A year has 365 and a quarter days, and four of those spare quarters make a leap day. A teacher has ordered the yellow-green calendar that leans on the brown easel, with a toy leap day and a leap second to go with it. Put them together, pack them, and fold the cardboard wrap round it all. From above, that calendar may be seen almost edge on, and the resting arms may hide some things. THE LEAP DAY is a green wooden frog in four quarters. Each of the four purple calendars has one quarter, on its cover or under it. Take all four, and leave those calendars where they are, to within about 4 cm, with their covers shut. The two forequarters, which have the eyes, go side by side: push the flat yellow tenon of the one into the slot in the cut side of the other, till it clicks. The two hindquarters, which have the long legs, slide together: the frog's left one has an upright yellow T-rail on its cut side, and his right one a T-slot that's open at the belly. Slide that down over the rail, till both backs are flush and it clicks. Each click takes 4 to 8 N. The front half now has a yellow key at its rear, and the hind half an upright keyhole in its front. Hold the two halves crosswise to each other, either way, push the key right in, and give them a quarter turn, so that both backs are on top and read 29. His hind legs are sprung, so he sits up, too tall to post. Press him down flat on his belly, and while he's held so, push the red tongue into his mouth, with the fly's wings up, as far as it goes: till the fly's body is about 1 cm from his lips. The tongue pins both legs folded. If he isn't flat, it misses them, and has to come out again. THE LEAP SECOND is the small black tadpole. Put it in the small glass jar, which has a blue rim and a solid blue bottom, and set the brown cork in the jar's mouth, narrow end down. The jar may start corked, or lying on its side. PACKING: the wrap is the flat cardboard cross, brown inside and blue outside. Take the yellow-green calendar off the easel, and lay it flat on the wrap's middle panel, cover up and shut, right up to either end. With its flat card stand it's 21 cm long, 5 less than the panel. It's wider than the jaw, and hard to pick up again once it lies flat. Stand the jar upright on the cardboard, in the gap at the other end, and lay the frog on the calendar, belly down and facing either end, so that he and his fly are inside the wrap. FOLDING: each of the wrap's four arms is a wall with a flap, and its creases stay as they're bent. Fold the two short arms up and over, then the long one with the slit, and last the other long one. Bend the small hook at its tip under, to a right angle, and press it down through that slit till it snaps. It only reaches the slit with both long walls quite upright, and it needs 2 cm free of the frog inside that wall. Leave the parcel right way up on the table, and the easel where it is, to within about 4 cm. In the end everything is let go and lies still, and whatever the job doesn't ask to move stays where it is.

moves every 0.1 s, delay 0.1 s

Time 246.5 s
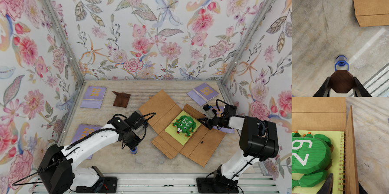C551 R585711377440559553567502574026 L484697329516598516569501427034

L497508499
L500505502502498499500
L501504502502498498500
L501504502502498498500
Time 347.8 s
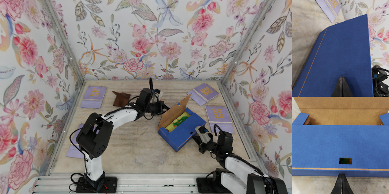C551 R570710345445550567577500564000 L535680371587545521550419469000

R506486492501498500500 L524490472503499497500
R501495486497497501500 L524498473502499497500
R500500484494497502500 L523503474501499498500
R500499488496497502500 L522510475
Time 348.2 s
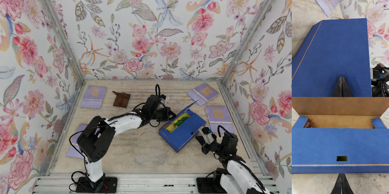C551 R573707342446549568578498563000 L542682362586546522551419469000

R498497493498497502500 L520516477500499499500
R497494497 L519520479
R498492500 L514519484
R499491501 L511520488
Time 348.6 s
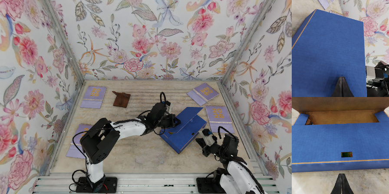C551 R573709340445552566577501563000 L548687355586545523550419469000

R499491502 L508518490499499501500
R499491502 L508518491
R499491502 L506518491
R499491502 L505517492
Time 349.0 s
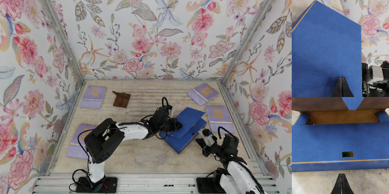C551 R572709339445552565577501564000 L551691352586544524550419469000

R499491502 L504515492
R499491502 L504515492
R499491502 L503516492
R500492502 L503517492
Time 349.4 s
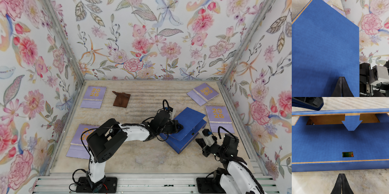C551 R572709340445551565577501564000 L552693351586544525550419469000

R500494502 L502515492
R500497501 L501513493498501502500
L500511493498501502500
L500511494498501503500
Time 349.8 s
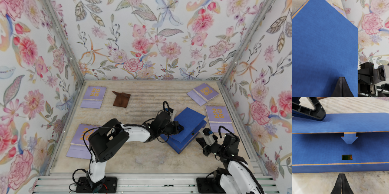C551 R572707340444550566576501565000 L553695351587543526550419469000

L500511494498501503500
L500511494498501503500
L500511494498501503500
L500511494498501503500
L500511494498502503500
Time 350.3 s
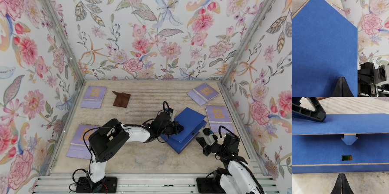C551 R572707340444550566576501565000 L553695351586543526550419469000

L500511494498502503500
L500510494498501503500
L500510494497502503500
L500511494497501503500
L500510494497502503500
L500510494498502503500
L500510494498502503500
L500510494497502503500
L500510494498502503500
L500510494498502503500
L500510494497502503500
L500510494497502503500
L500510494498502503500
L500510494498502503500
L500510494498502503500
L500510494497502503500
L500510494497502503500
L500510494498501503500
L499509494498501503500
L499509494498501503500
L499509495498501503500
L499509495498501503500
L499509495498501503500
R498494502495500496500 L490497497499501502500
R496487503490501493500 L481485499499500501500
R496485505487501491500 L475477500500500500500
R498487503483503489500 L468469494502501499514
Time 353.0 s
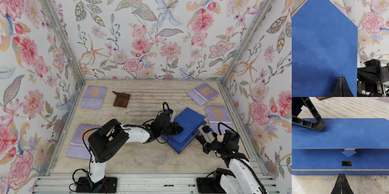C551 R571702342444553563574499567000 L552696349586545525551419470000

R501491501479505487500 L465461491504501497513
R503498498481505489500 L472463491505501496508
R505499498482506488500 L472466488505501496520
R505500496481506487500 L470472486504501497520
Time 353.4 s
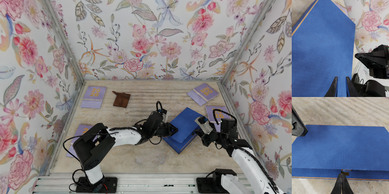C551 R568694345449565556573499568000 L542690345586545524551419470017

R503495499483505487500 L467478485503500498510
R503495501484504487500 L466475484504500497521
R505501499483505486500 L465474483505500497520
R504504498484504486500 L466476484504500497510
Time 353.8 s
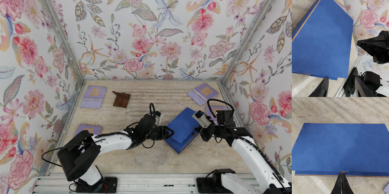C551 R567689347457577546574500568000 L532687338586546524551419470047

R504505498485504486500 L465476483504500497521
R505506498486504486500 L464477482503500498521
R505506499487504487500 L466481482503500498510
R505507500486504486500 L466482480502500499520
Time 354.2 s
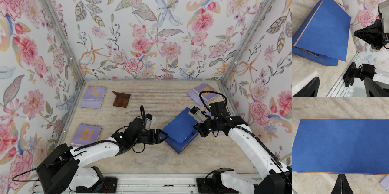C551 R566688348466587536574501568000 L521682332586544525550419469072

R504508500485503485500 L465486477501500499520
R504508499487503486500 L471490481500500500511
R505509499486503485500 L481492489
R505508499485503483500 L491496497
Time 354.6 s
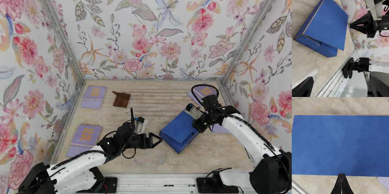C551 R565689350475593526574501568000 L512679325587543525549418469091

R504510501484502483500 L495497500
R504513499485502484500 L496494501
R508524493488502487500 L497493502503499498500
R509531491492502490500 L497492502503499498500
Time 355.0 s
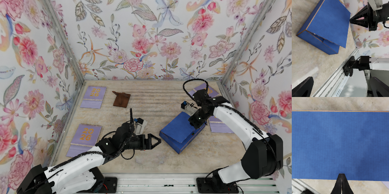C551 R564690353485598515573501568000 L511680324586545524551419471091

R511531490496502493500 L497491503504499498500
R511530491498502494500 L498489503504499497500
R511526495500501496500 L498489503504499497500
R511525496501501496500 L498489503504499497500
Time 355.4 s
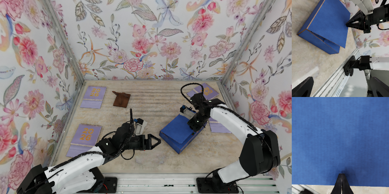C551 R565698351490599509574501567000 L511681324586546524551419471091

R511524495501501497500 L498489504504499497500
R511522495 L498488504504499497500
R511520491498500496500 L498489503504500497500
R511518487495500495500 L498489503504500498500
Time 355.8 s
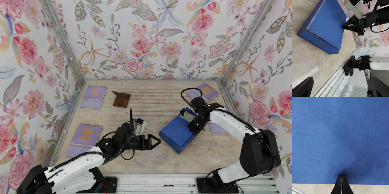C551 R566704350490599510574500567000 L511680324586546524551419471091

R511516484493500495500 L498490503504500498500
R511518482492500494500 L499490503504500498500
R512520480491500494500 L499489503503499497500
R513521477489500494500 L499489503503499497500
